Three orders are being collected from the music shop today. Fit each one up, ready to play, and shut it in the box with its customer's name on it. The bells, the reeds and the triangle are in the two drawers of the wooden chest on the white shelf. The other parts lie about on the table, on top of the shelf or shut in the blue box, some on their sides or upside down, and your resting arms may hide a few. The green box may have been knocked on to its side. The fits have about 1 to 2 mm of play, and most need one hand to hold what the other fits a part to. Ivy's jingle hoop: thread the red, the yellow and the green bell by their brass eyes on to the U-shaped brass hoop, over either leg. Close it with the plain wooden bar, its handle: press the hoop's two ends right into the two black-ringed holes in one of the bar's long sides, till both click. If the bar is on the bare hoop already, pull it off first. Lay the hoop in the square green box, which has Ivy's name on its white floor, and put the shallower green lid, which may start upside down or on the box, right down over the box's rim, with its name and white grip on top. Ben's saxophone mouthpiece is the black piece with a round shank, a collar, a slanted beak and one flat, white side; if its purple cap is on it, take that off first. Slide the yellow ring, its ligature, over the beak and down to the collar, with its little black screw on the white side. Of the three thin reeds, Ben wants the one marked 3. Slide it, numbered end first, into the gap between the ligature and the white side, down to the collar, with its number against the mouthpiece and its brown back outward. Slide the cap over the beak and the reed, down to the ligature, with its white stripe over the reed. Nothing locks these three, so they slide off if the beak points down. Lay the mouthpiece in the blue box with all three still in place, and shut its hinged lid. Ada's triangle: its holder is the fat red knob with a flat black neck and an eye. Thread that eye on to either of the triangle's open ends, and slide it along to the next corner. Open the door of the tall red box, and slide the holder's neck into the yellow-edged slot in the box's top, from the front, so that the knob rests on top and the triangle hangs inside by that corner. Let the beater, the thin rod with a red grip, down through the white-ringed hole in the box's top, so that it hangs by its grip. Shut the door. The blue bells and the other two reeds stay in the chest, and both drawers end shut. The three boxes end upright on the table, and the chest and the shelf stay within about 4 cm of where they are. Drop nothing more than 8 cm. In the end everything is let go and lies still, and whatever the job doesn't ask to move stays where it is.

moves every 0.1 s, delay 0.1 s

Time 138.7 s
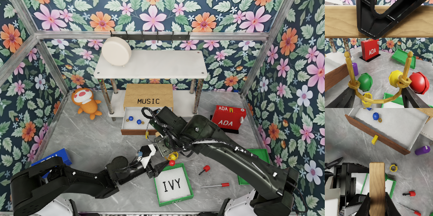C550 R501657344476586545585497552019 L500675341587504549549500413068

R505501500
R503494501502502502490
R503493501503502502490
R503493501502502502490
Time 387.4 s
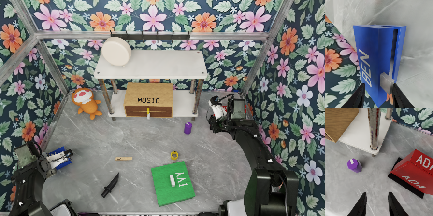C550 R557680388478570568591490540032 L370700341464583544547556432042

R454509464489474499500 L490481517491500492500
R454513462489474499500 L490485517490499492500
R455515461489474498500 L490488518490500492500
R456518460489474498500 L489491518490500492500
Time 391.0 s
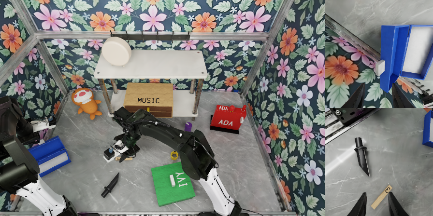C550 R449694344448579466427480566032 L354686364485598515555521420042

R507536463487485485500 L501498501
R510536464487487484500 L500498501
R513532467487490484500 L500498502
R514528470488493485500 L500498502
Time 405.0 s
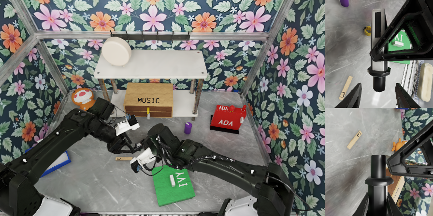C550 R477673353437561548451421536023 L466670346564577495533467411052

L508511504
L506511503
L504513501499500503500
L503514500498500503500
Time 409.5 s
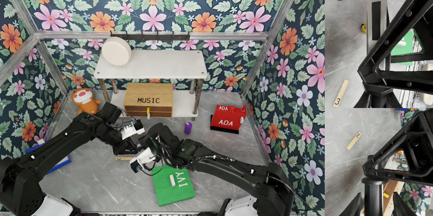C550 R477672353436561547451421536047 L469676345561578492532466412021

R502503500
R501503500
R501502500
R501502500
R501502500
hold
hold
R500502499
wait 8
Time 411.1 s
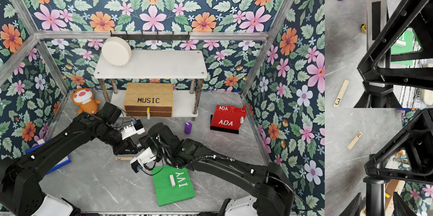C550 R477673353437562547450421536047 L469676346561578492532466411021

hold
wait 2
R506499496500501498510
R511497490499500497510
R517491487499501497506
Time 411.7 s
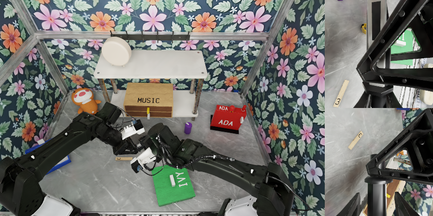C550 R478674353437562547450422537053 L469676346561578492532466411021

R520482485
R518477487501502501500
R513479489500502503500
R514489493496508503500 L501498501
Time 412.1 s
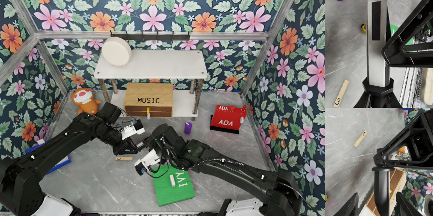C550 R483670350439564547449423538056 L469676346561578492532466411021

R517498496491513504500 L502498502501500499490
R524505494485520504500 L499495511505498496490
R531510492481525505500 L495492521508495493490
R538514490476530506500 L485489536512491488490
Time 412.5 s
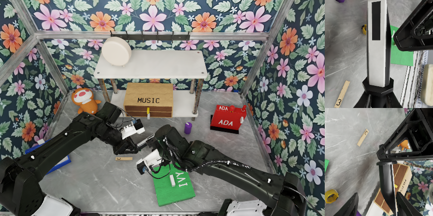C550 R487671348442566548456426550056 L469676347563578494532468411021

R543517489473534507500 L477487546514487485490
R544517491472536507500 L469485557517484483490
R543517491472537507500 L466482563520482481490
R538517493473537507500 L463476568523481479490
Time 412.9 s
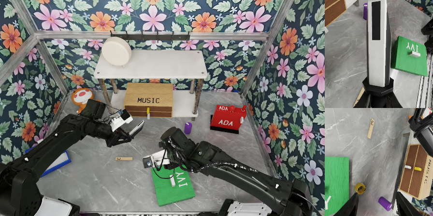C550 R498676346453575547480439577056 L460674360571569515543474414021

R535517495474537507500 L462470571526480478490
R530517499475537507500 L464464568531483476490
R527517502475538507500 L466461564535485474490
R522518506476538506500 L493483529531498476490
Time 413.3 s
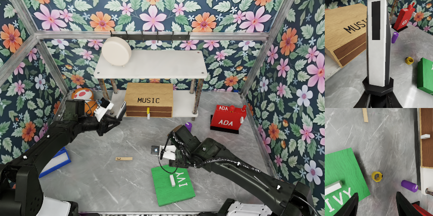C550 R509682347465583544514459590056 L446670379576547546558483421021

R517516509477539506500 L518503498527509479490
R512511513479539507500 L540517470520517486490
R509507517480539508500 L549518458515520492490
R506509522483537508500 L551508456516520494490
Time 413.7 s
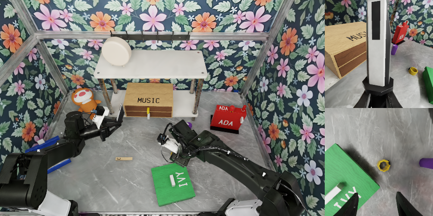C550 R516690350478591535550480584056 L450678377585524547551485415021

R503512525485534508500 L549505457516519495490
R498520524491524507500 L548509458515518495490
R493525524496514506500 L547512457514517495490
R489528518500506504500 L546513458512517495490
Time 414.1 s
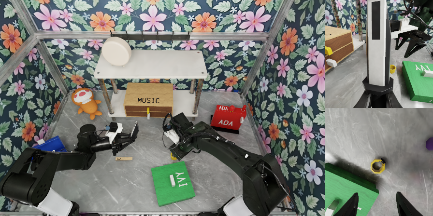C550 R518698357484595527574493567056 L466684361595516527528494404021

R490532511500502503500 L545514458511516495490
R494529503498501501500 L539513464508513496490
R497522500498500500500 L533514469506511497490
R497510500 L523512481503506498490
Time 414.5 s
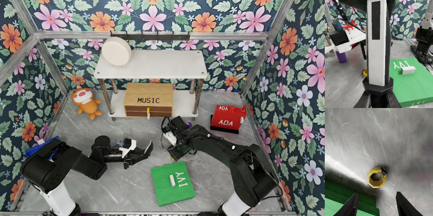C550 R516708360484595526577495564056 L481691346599513506506499400021

R499505498498500500500 L515511490501503500490
R500501498 L508507499
R500501497 L504503503501497500490
R500500497 L502503506501496500490
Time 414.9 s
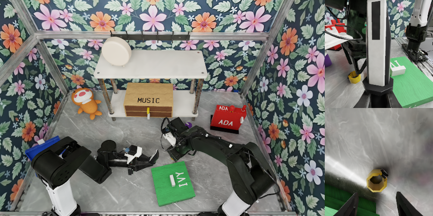C550 R516710360484595526577495564056 L486693340599513498498499400021

R500500497 L502503506501496500490
R500500497 L502503506501496500490
R500500497 L502503506501496500490
R500500497 L501503505501497500490
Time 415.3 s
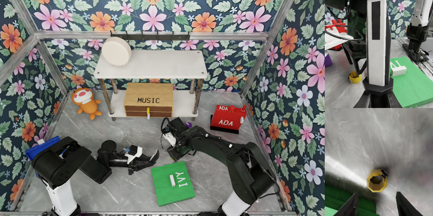C550 R516710360484595526577495564056 L486694340599513499499499400021

R501500498 L501502504
L500500502
hold
R499498500
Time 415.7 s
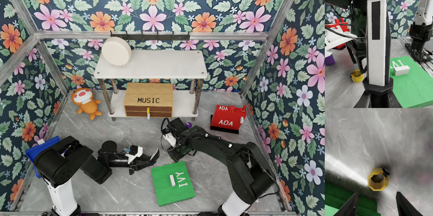C550 R516711359485596524577496564056 L486694341599513502502500400021

R499498501
R499498502
R499498502
R499498502
R499499502
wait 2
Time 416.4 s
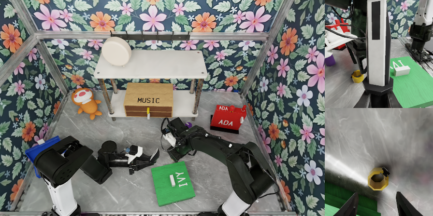C550 R516710359485596524577496564056 L486694341599513502502500400021

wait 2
R498505505502501501500
R496510510503502502500
R495515510503502502500
R495519507
R498516503
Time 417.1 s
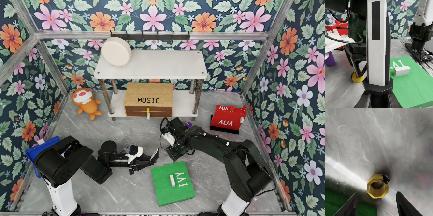C550 R515712362483595526577496563056 L486694341599513502502500400021

R500516500
R501515500
R501516499500500499500
R502516498
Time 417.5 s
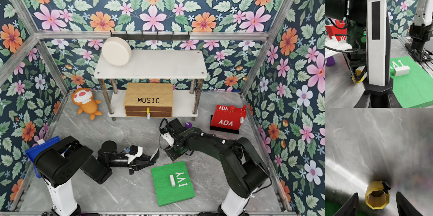C550 R514716363483595527578497563056 L486694341599513501501500400021

R504515497
R505514495499500498500
R505515494498500498500
R505513494498500498500
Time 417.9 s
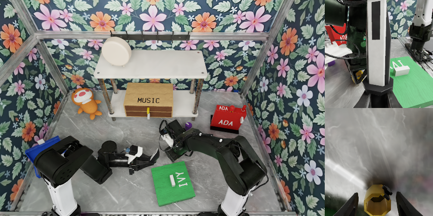C550 R513718363483595526578497563056 L486694341599513501501500400021

R505511495
R505508495
R505507495
R505507495
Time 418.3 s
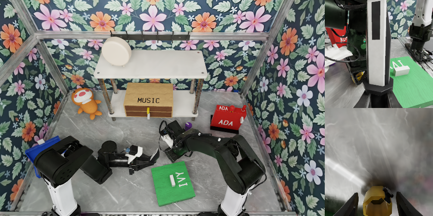C550 R514720363483595526578497563056 L486694341599513501501500400021

R504507495
R504506496
R502503498
R501502499
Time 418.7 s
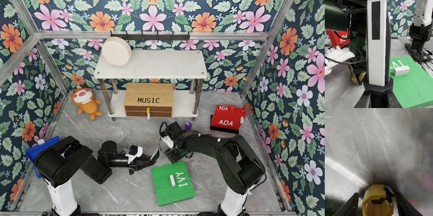C550 R514721362484596525578497563056 L486694341599513501501500400021

hold
R502501500
R502501499
R502501499
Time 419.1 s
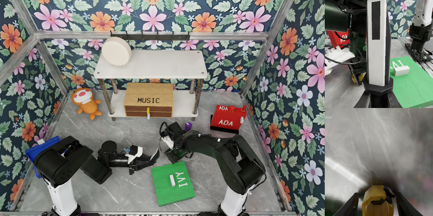C550 R514721362484595525578497563056 L486694341599513501501500400021

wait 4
R501500499499500499495
R501501498499500499495
R501501499499500499490
R500500499500500500490
R500500500500500500490
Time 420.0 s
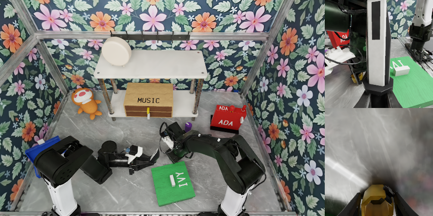C550 R515722362485596525578496563047 L486694341599513501501500400021

R499499501500500500490
R499498501500500500490
R499498501500500500490
R499498502501500501490
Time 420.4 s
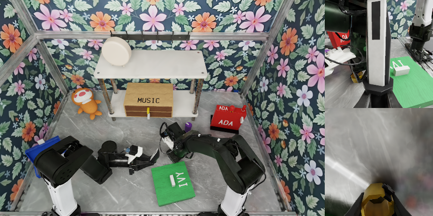C550 R515722362485596524578496563037 L486694341599513501501500400021

R499498502501500500495
R499498501500500500495
R499498501500500500495
R499498502500500501505
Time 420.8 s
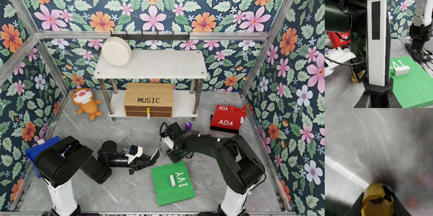C550 R515722362485596524578496563037 L486694341599513501501500400021

R499498502
R498498501
R498498501
R498498502
R498499502
R497499502
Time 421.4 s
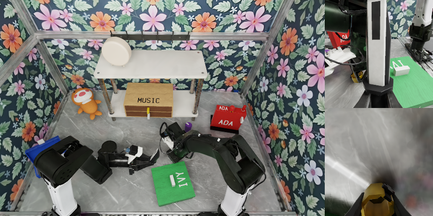C550 R515722361485596524578496563037 L486694341599513501501500400021

R497499501
R498499501
R498499501
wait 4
R503493495498499498500
R507487489496498496500
R506471485495492497500
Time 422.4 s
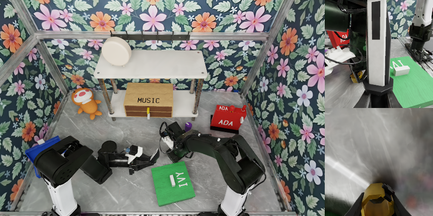C550 R515721361485596523577497563037 L486694341599513501501500400021

R505457481495487498500
R498441477497473503500
R493435473498461506500
R492437468499455507500
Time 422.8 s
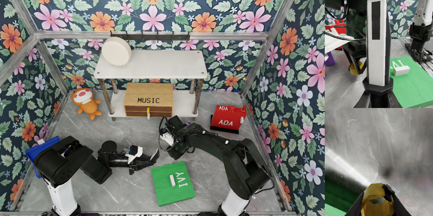C550 R513708360481596520566498575037 L486694341599513501501500400021

R492441465498453507500
R492444465500453507500
R491446466501453509500
R491449467504454510500
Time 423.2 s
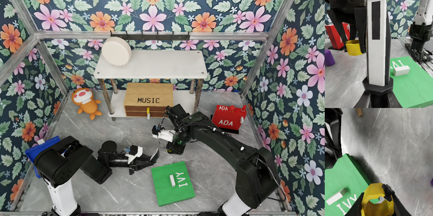C550 R507688355465593511528499596037 L486694341599513501501500400021

R491451467505455512500
R491455467507456513500
R490458467508456514500
R490461469508458515500
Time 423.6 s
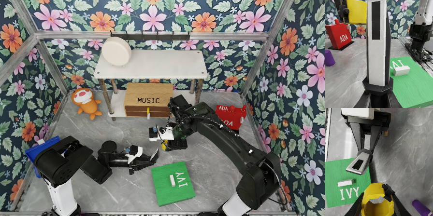C550 R502674351452588501485491598037 L486694341599513501501500400021

R489463471509460515500
R487477478507469513500
R486492484505478509500
R491508486499488504500
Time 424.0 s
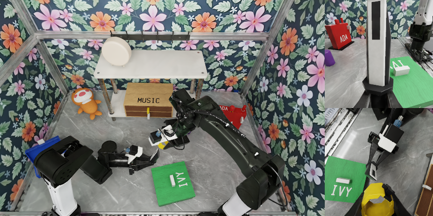C550 R498663347442581493455474585037 L486694341599513501501500400021

R493516487496494501500
R496517488494498499500
R498513490494499499500
R499507492495500500500
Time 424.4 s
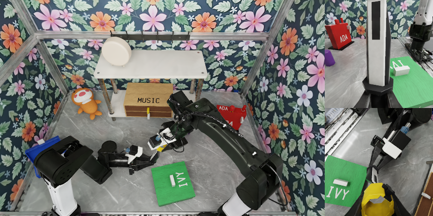C550 R495665345441580490449472582037 L486694341599513501501500400021

R500506492495500499500
R501507491494500499500
R501507491494500499500
R501506491494500499500
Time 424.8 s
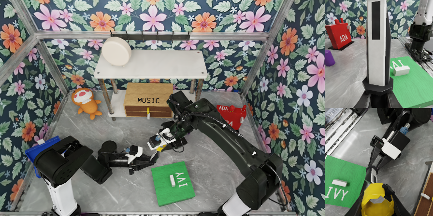C550 R495665345440580490449472582037 L486694341599513501501500400021

R501504493496500499500
R501502495497500499500
R501502497
hold
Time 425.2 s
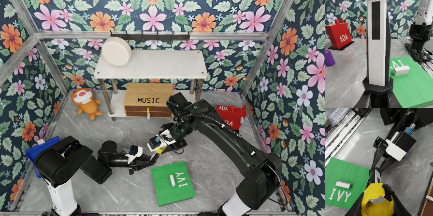C550 R495667343441580487449476583037 L486694341599513501501500400021

hold
hold
hold
R497502504501504501500
R494503509502508502500
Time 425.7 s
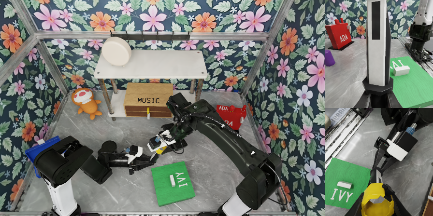C550 R495667343441580487449477583037 L486694341599513501501500400021

R492506509503509502500
R491505509505508503500
R493505507506505503500
R495503507508503503500
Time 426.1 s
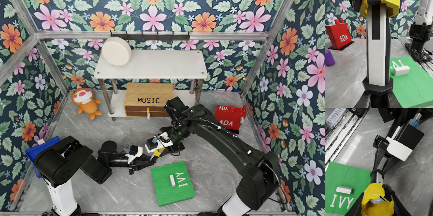C550 R494672343441580487455481587037 L486694341599513501501500400021

R496500508508502502500
R497497507508501502500
R499497506507501501500
R500498504506501501500
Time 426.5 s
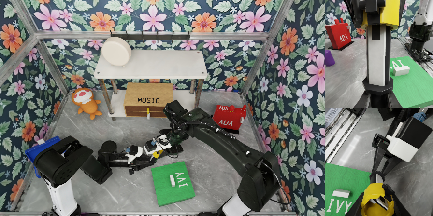C550 R493675343440579488456480587037 L486694341599513501501500400021

R500499503505500500500
R500500502505500500500
R501498502505500500500
R501498502505500500500
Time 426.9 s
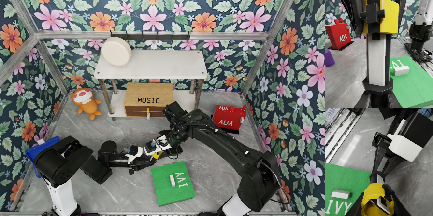C550 R492677343440579488456480587037 L486694341599513501501500400021

R502496502505501500500
R502495502505501500500
R502494502505501500500
R502493502505500500500
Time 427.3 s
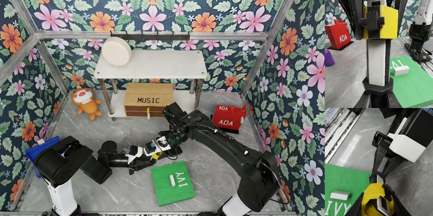C550 R492678343440579488456479587037 L486694341599513501501500400021

R502494502504500500500
R502496502
R501498502
hold
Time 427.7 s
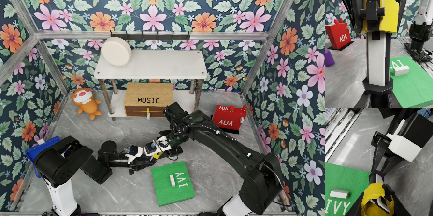C550 R493676343440580491456477587037 L486694341599513501501500400021

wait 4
R499502502500500501500
R498504503499499502500
R498505503
R496507502
R494510501497499502500
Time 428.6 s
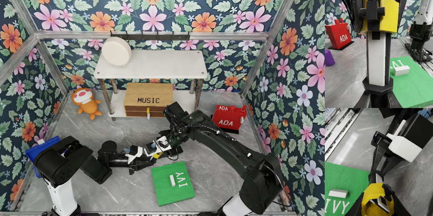C550 R492676343440580491455475586037 L486694341599513501501500400021

R494512501497499501500
R493514501497499501500
R493516502497500501500
R493515502497500501500
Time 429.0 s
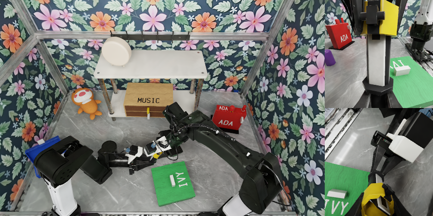C550 R492677344440580491455475586037 L486694342599513502502500400021

R493516502497500501500
R492518502497500501500
R491518502497500501500 L501498499
R500500500500500500500 L501497500
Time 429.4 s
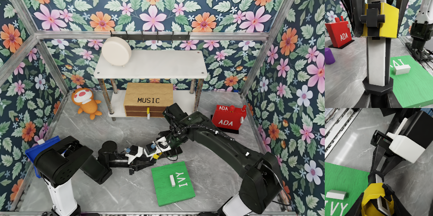C550 R492678344440579491455476586037 L486695341599514502502499400021

R500500500 L501495500
L501495500
L501495500
R502500498497499499500 L501496500
R504499496495497499500 L501496500
R503499499495498499500 L501497500
